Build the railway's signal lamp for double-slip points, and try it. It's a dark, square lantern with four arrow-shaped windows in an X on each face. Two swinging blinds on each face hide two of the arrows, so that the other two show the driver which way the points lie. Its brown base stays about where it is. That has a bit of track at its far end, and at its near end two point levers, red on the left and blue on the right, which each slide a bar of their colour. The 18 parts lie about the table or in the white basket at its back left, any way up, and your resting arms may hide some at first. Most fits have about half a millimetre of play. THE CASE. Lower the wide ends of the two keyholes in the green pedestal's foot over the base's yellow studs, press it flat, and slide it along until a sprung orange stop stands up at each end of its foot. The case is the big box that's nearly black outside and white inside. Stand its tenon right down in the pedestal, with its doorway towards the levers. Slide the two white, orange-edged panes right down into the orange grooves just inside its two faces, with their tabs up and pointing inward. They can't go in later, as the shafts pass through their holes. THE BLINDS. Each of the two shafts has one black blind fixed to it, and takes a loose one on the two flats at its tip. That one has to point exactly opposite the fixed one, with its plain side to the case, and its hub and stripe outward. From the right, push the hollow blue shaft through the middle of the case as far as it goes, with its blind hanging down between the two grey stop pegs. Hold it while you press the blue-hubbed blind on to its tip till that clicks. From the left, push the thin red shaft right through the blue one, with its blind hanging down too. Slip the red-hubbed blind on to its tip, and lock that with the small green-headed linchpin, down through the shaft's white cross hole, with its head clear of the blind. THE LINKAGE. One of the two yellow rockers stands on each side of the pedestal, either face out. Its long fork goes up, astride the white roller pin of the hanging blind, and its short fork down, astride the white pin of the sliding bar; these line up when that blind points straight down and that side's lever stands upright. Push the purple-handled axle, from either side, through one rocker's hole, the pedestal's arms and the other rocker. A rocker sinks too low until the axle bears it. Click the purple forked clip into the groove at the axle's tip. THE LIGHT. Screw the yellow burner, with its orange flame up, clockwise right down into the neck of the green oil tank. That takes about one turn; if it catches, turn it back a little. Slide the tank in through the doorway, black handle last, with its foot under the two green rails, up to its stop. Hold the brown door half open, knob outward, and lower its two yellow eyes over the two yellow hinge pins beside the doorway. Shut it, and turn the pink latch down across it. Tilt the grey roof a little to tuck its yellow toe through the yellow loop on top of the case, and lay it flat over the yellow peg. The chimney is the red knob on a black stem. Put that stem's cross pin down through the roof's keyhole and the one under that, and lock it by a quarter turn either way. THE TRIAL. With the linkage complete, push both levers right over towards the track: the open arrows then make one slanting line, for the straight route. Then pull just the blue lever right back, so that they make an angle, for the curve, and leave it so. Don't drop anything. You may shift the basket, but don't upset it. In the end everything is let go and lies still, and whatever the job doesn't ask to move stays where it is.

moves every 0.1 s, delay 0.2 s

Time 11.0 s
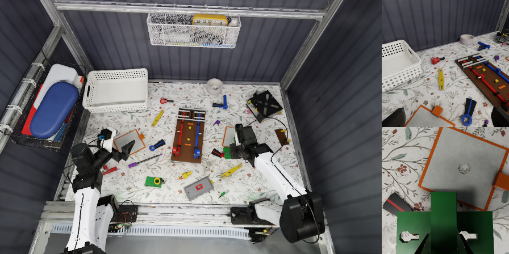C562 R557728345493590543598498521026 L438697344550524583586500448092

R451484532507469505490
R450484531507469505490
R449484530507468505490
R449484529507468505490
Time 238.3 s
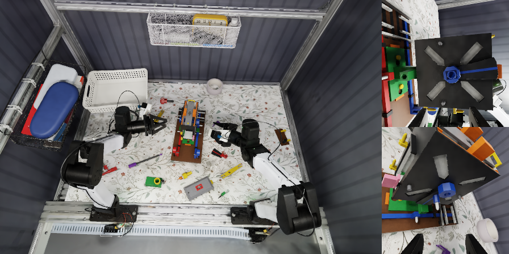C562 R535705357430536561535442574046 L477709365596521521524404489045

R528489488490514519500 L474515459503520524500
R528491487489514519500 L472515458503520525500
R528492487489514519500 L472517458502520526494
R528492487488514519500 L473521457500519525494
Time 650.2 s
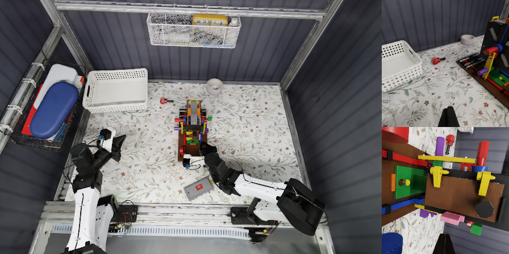C562 R521714345473536589487407533000 L437697344550523583586501449000

R500492506500503503500
R500492506500503503500
R500491506501503503500
R499492505501502503500
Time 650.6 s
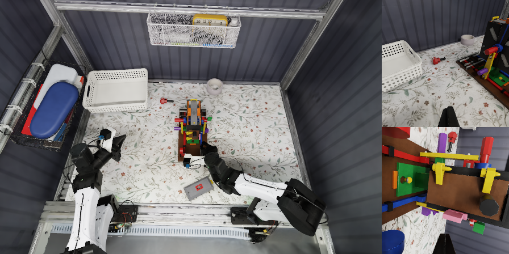C562 R521715345474536589487407534000 L437697344550523583586501449000

R500495503
R500498502
hold
hold
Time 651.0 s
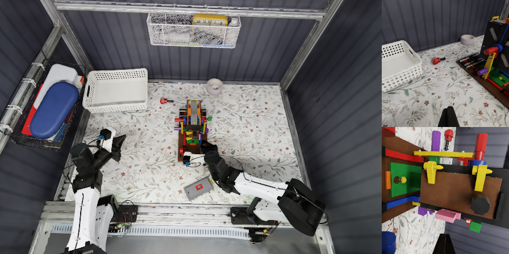C562 R521713347475535590490406534000 L437697344550523583586501449000

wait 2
R499499504
R499499507
R498500508
R496503508
R495505507
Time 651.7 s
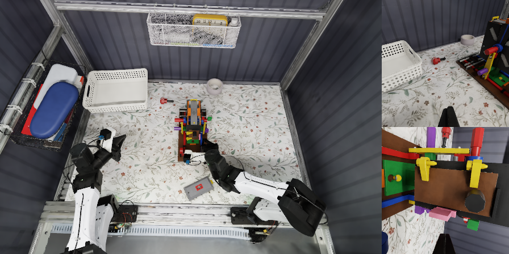C562 R522711349477534591492406533000 L437697344550523583586501449000

R495504508500497499500
R494502505
R494501503501497500500
R494501500501497500500
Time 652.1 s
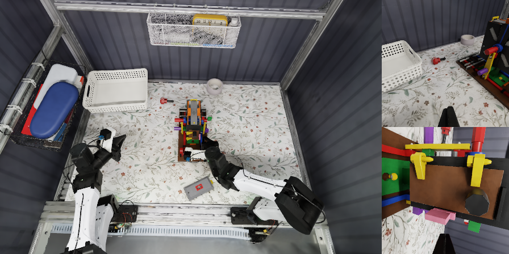C562 R523712351477535591492406534000 L437697344550523583586501449000

R495502500
R495503500500497499500
R495504499500497498500
R496504499
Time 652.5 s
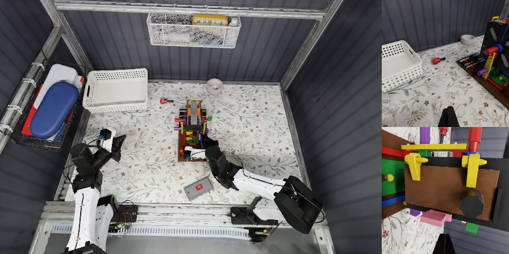C562 R522712351476534591492406533000 L437697344550523583586501449000

R497502499
hold
hold
hold
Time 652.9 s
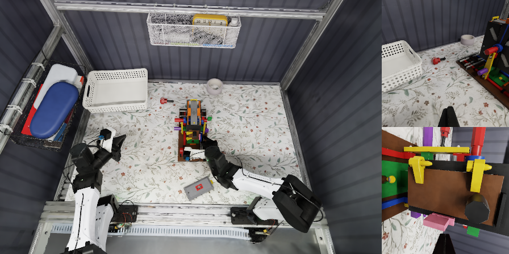C562 R521712351475534591491406533000 L437697344550523583586501449000

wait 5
R498501500
R495501499
R493501499
R490498499
R489495500
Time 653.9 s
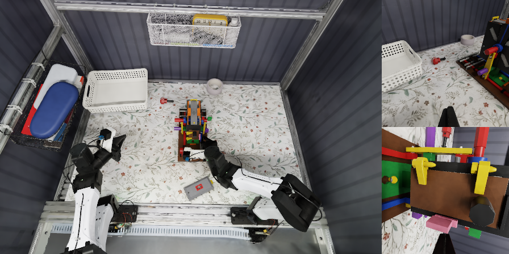C562 R520714351475535590489406534000 L437697344550523583586501449000

R492494501
R491495500
R489495499
R488495499500500503500
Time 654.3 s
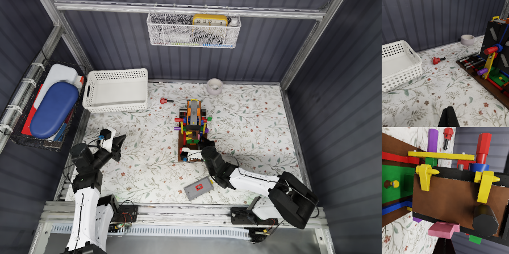C562 R519714351477535591488406533000 L437697344550523583586501449000

R486495498500499503500
R485496498499498503500
R486497497499498503500
R486499497499498503500
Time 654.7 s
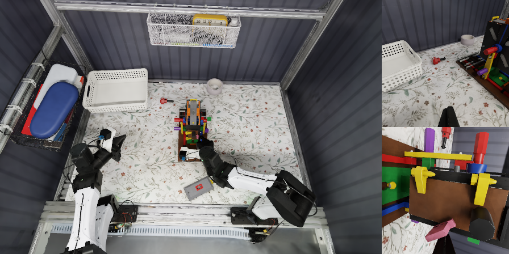C562 R517713352478534591489406532000 L437697344550523583586501449000

R488501497
R489501498
R493500498
R496499498
